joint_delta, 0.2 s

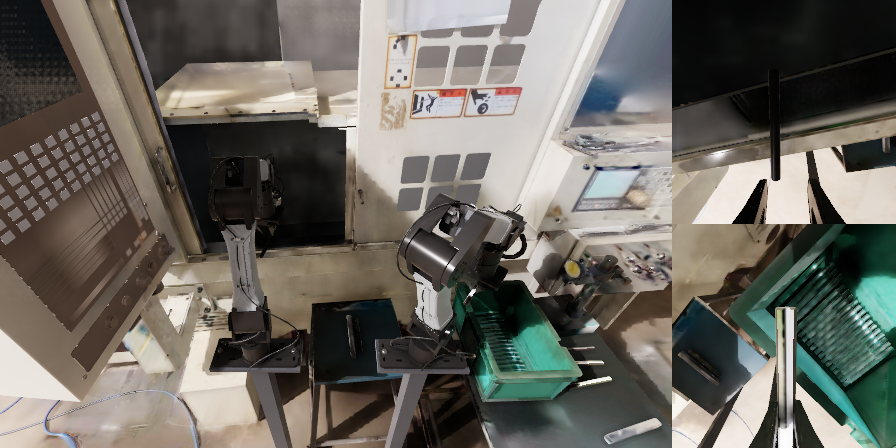R joints -48 73 43 -49 -2 -8, 158 -362 226, 15 -12 -98, -64 -76 -1, 12. L joints 4 110 82 -54 -2 13, 387 229 228, 14 4 -99, -15 -99 -6, 30. Camera -410 1 890, 78 1 -62, 1 -100 0

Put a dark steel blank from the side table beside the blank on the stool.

R606466437533506546488 L520525517508526531501
